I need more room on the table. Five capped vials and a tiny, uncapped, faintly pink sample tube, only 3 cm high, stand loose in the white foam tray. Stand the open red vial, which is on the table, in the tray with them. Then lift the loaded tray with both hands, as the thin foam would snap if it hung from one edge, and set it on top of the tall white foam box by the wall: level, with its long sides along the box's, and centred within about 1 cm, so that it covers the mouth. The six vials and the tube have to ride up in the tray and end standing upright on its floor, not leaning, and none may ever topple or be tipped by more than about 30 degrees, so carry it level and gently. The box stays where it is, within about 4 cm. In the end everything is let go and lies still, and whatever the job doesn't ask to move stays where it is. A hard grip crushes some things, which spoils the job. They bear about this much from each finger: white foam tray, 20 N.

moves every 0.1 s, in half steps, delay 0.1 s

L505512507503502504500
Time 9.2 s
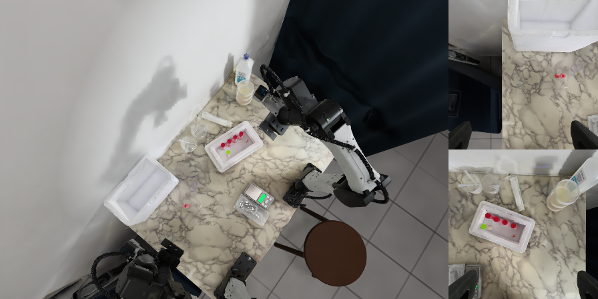C577 R537695323461587530558498581094 L454699215464589527562501579094

L510524515505506505500
L527554530512512514487
L540566548520518525487
L546576564530522534483
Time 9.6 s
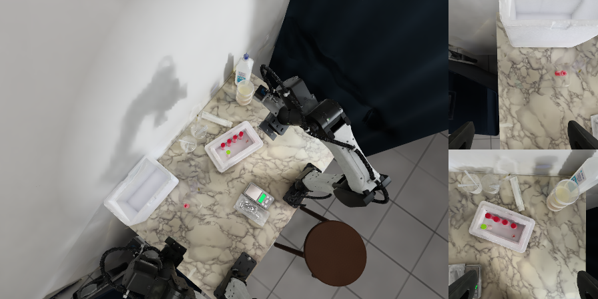C577 R537695323461587530558498581094 L457708216466590528565500576085

L534572576536524539490
L521572584540522538485
L516572591542522538490
L510570594544520536483
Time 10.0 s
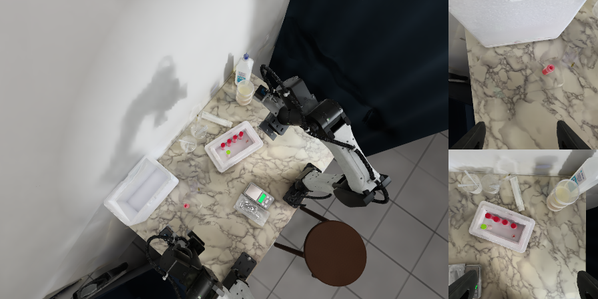C577 R537695323461587530558498581094 L468729224462583542575501566065

L505566596546518533487
L488558595543512532493
L476552595541508528500
L464526580534504525500
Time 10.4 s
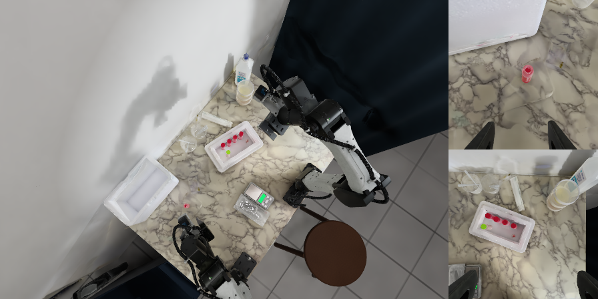C577 R537695323461587530558498581094 L474751236462572558583500556050

L458504567530500522500
L463474548525498520500
L471458537523498519500
L483466523516498512500
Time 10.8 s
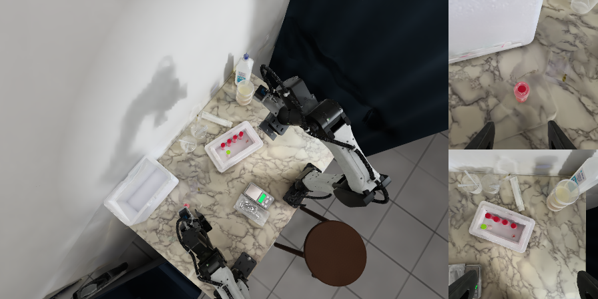C577 R537695323461587530558498581094 L470756242459567562584500555050

L490478514509498507500
L494484511507498505500
L495486509507498505500
L495488507505498503500
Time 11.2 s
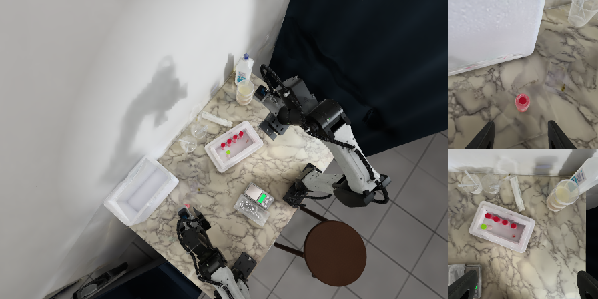C577 R537695323461587530558498581094 L469754244457563565583500555050

L497492505
L498496502
hold
hold
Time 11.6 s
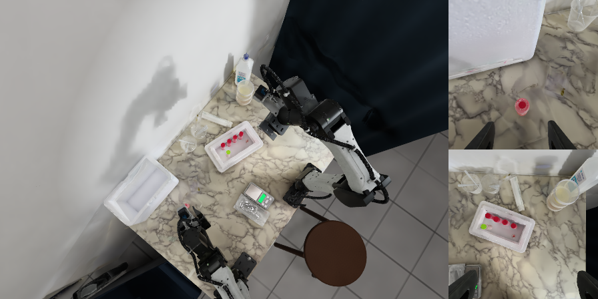C577 R537695323461587530558498581094 L469753244456562565583500556050

hold
L495508507
L492520513
L487534520
L487536522
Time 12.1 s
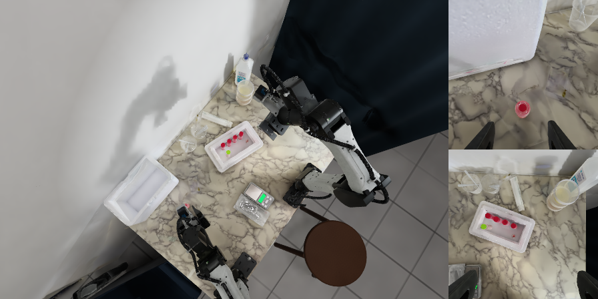C577 R537695323461587530558498581094 L468755245456562565583500556050

L487532522
L489524518
L490518516
L493512509
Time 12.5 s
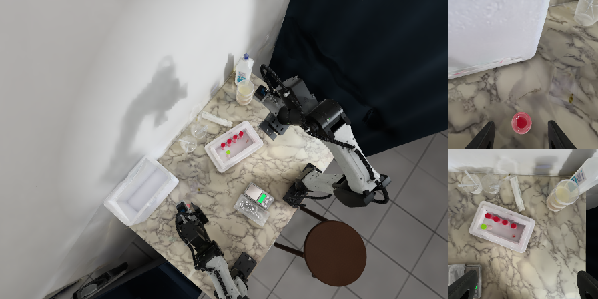C577 R537695323461587530558498581094 L466760249456563564583500556050

L497514507
L497516507
L499522504
L499524504
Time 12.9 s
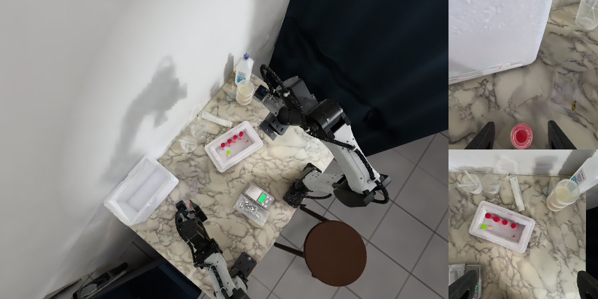C577 R537695323461587530558498581094 L465761250456561565583501556050

L499518504
L500514502
L502508500
L502508498
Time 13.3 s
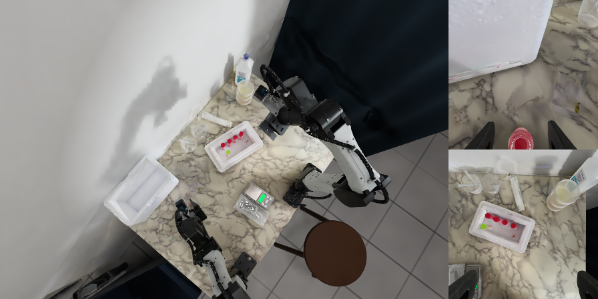C577 R537695323461587530558498581094 L464763252455561566583501556050

L503510495
L503510495
L503512495
L503510495
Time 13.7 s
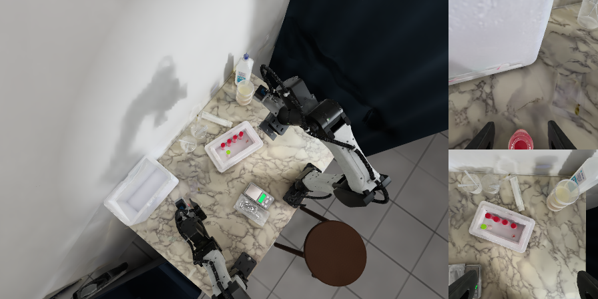C577 R537695323461587530558498581094 L464763252455561566583501556050

L503508495
hold
hold
hold
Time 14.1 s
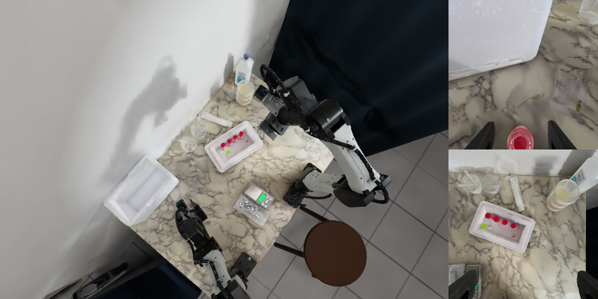C577 R537695323461587530558498581094 L465764251456562565583500556050

hold
L500498500500500500464
L500498500502500500464
L500498500502500500481
hold
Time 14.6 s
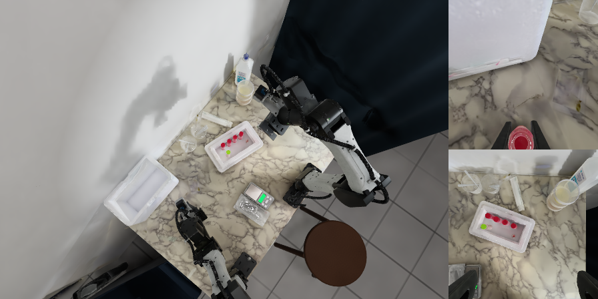C577 R537695323461587530558498581094 L465764251456562565583501556018

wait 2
L500484500500500500506
L498470500
L498432500
L496396503
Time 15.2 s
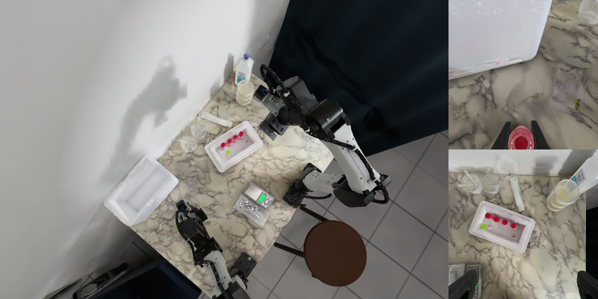C577 R537695323461587530558498581094 L465763250456562565583500556018

L505368519
L520368527
L554414548491500493500
L574452561487498492500
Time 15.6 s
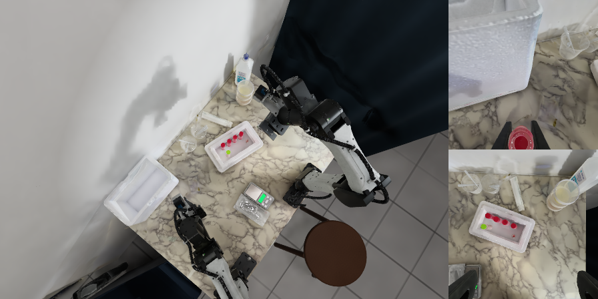C577 R537695323461587530558498581094 L466742256455556569584500554018

L582486572487494492500
L575500578489488494500
L565500583491484497500
L562492588496484501500
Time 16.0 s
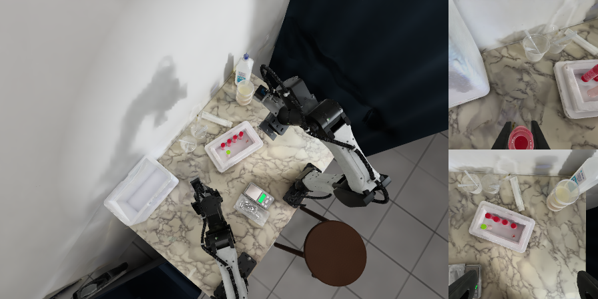C577 R537695323461587530558498581094 L484740272461562568587500550018

L561482594501484504500
L561480596503484504500
L563482595501484504500
L563484595501486504500
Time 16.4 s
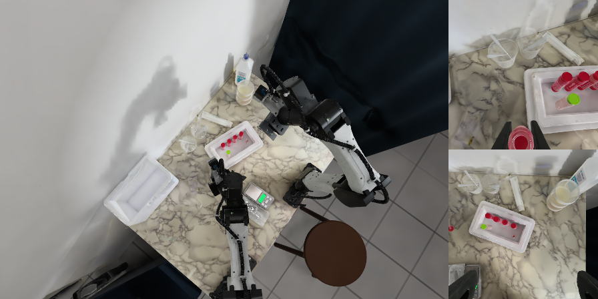C577 R537695323461587530558498581094 L496740287460562568586500551018

L565486593499486504500
L567490591496488503500
L566496587496488503500
L563504581495488505500
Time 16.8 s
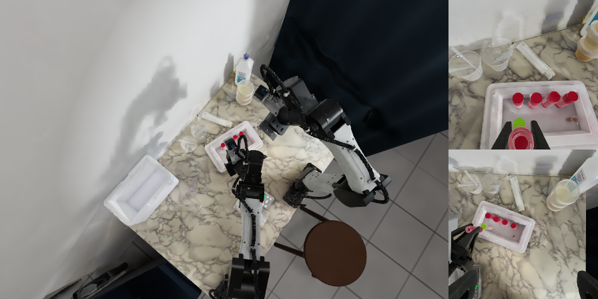C577 R537695323461587530558498581094 L510738305460561569586498552018

L538518551493490505500
L518528526493490505500
L496522501491490507500
L492508499493492507500
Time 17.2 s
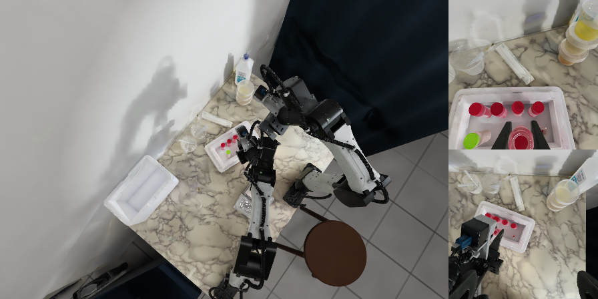C577 R537695323461587530558498581094 L519742315459561568585498553018

L492498499495494507500
L492494501497496507500
L494494501497496505500
L494494501497496505500
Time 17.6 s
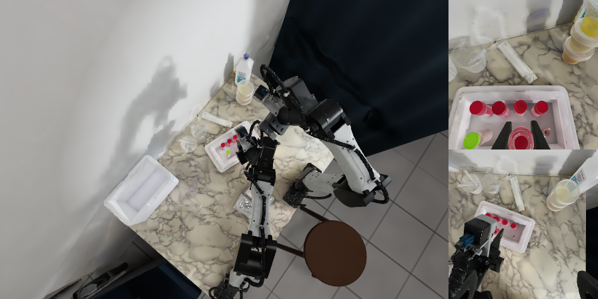C577 R537695323461587530558498581094 L518743315458562566584499554018

L494496501497496505500
L496502499
L497508496
L499506496
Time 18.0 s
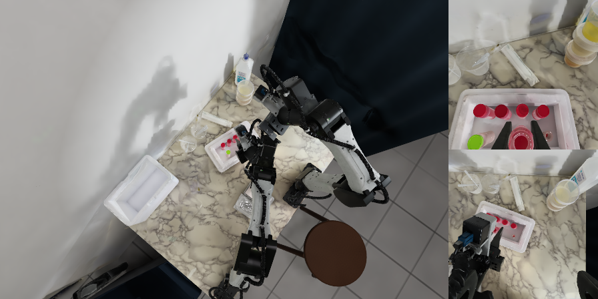C577 R537695323461587530558498581094 L517742315455561565583501556018

hold
hold
L502498502
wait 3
L502512502
L502524502
L504548499
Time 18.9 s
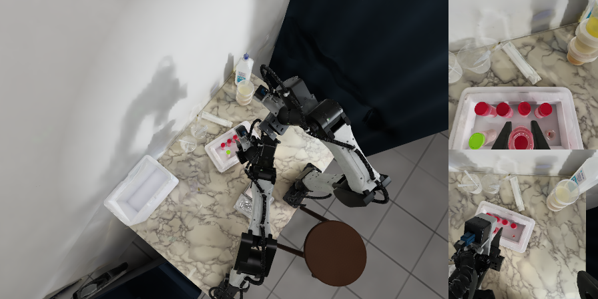C577 R537695323461587530558498581094 L517742315455562564583502556018

L504564499
L501572496
L500552498
L500540500
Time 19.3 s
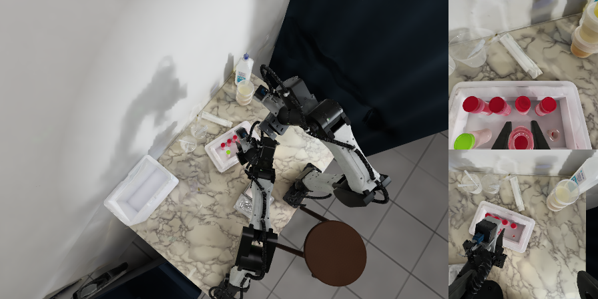C577 R537695323461587530558498581094 L518750314455563564583503556018

L500530502
L500536498
L499540494
L499538494
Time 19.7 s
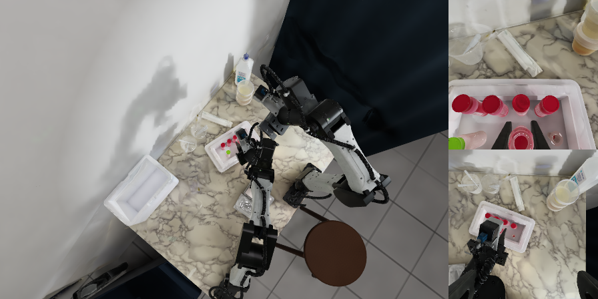C577 R537695323461587530558498581094 L518753315455562565583502556018

L499532496
L499532496
L499532494
L499532492
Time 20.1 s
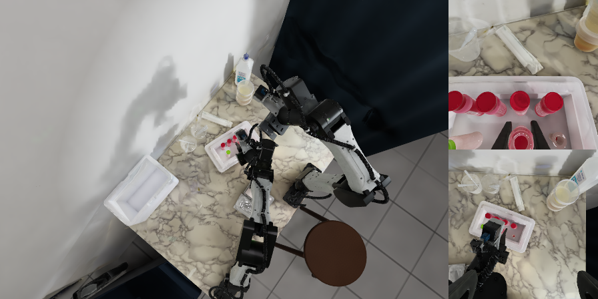C577 R537695323461587530558498581094 L518756315455562565583501556018

L499526492
L497520492
L497516492
L497516492
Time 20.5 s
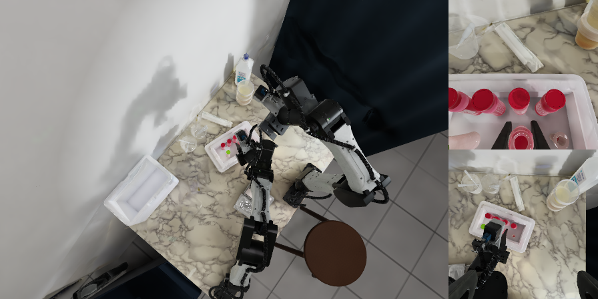C577 R537695323461587530558498581094 L518758315456562565583501556018

L497516492
L497514494
L498508498
L498504500
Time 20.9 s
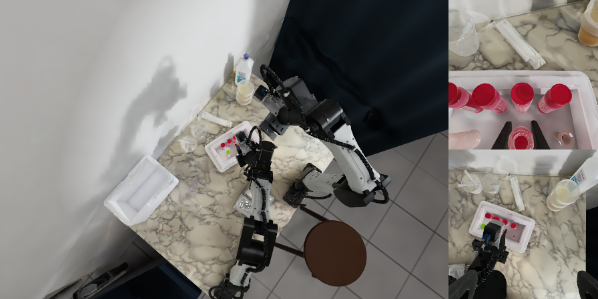C577 R537695323461587530558498581094 L518760314455562565583502556018

hold
hold
hold
hold
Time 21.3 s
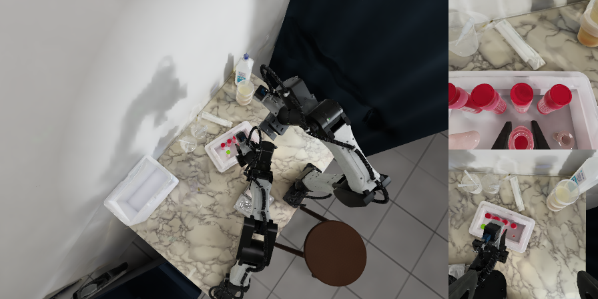C577 R537695323461587530558498581094 L518760314455561565583501556018

L500508498
L500512498
L500512498
L500506500
L500502500500500500516
L500502500500500500516
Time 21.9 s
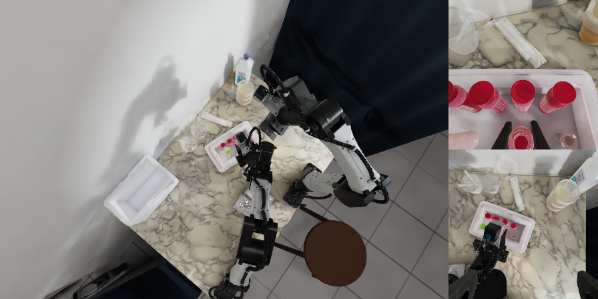C577 R537695323461587530558498581094 L518761314455561565583501556023

L500502500500500500510
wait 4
L500500498
L500488498
L502476498
L503448495
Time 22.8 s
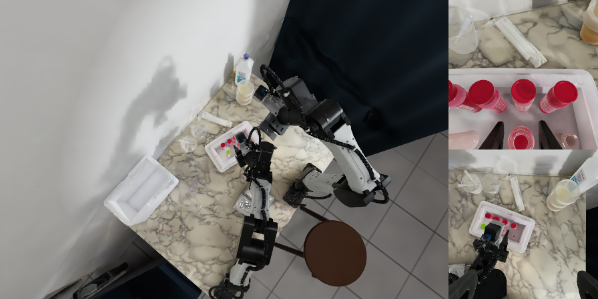C577 R537695323461587530559498581094 L518761314455561565583501556033

L503420493
R500510502500502502500 L494394489500502498500
R499520504503506506500 L486362490503502493500
R495540509506510511484 L463370483502502488500
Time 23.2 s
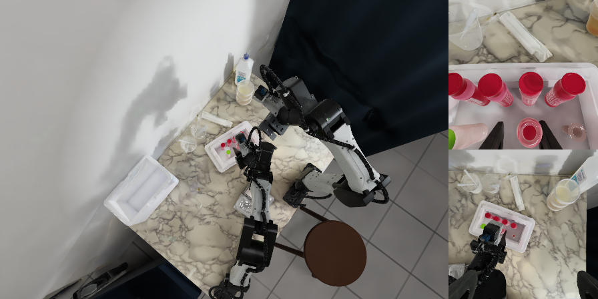C577 R537697323462587530559498581094 L517759312454564562583505556033

R494544511511516519484 L441400475495502483500
R492530515516516524492 L435438470491502483500
R488530524520520527484 L434462464485506484500
R483538531523524531484 L443470460485510482500
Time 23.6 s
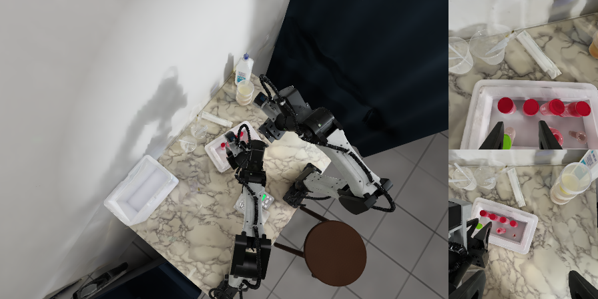C577 R538708322460587531563501578074 L508748309456567560581500559033

R483544533523524529492 L451468459487512482500
R481544537527526530484 L453482461489510483495
R478540542531528532485 L464498463489512483495
R478534540531526532492 L475508467490512485500
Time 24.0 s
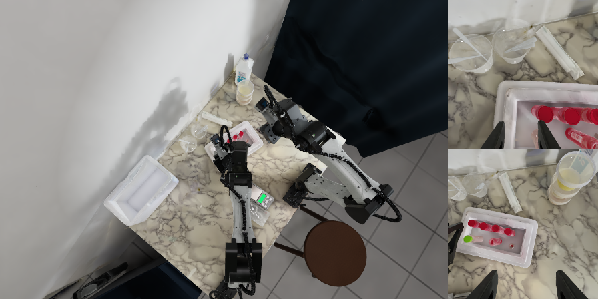C577 R538722324457581539571504571051 L497749304460574555580499560030

R478532542531526530486 L490514477494512489500
R478530544533524529486 L502516490499510492500
R478538540533524527493 L512522498503510493500
R481514535528520524500 L511508508505510495500
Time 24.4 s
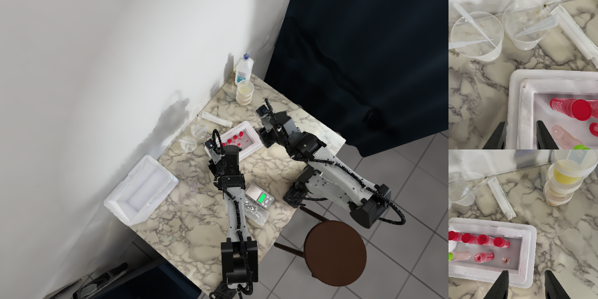C577 R536738326456574550578504563034 L494756300464579551581499559028

R479510534526518522494 L508506513507508495500
R479514534526516522494 L508508513506508497500
R482538525523514519500 L507514509504508497500
R485532523519512515500 L509514507501508496500
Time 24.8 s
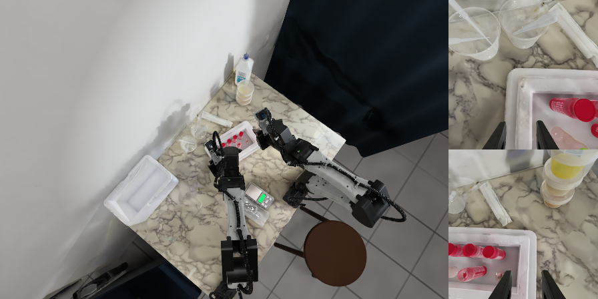C577 R535745327454569557580505559028 L495758300465577553581497558028

R483520523516510514500 L507506509501508496500
R480506525517508516500 L507498509503508495500
R481510519514506512500 L507494509502508498500
R486512514512506510500 L507494507502506498500
